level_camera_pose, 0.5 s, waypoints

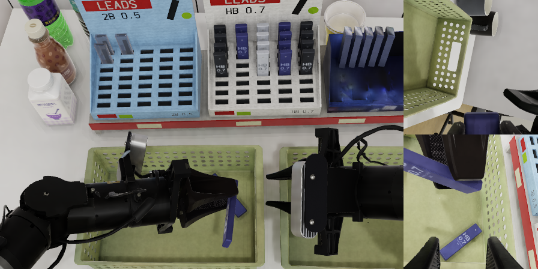R 31 640 242, -74 61 28, 7 -35 93, 25. L -36 647 243, 93 33 19, 29 -94 19, 19. Camera 879, -9 89 45, 99 10 0
R508660311426561528507465593025 L491662311593533519529406519019

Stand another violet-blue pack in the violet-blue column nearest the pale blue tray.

R506654307419552527501455589025 L491661311593532519512426566012
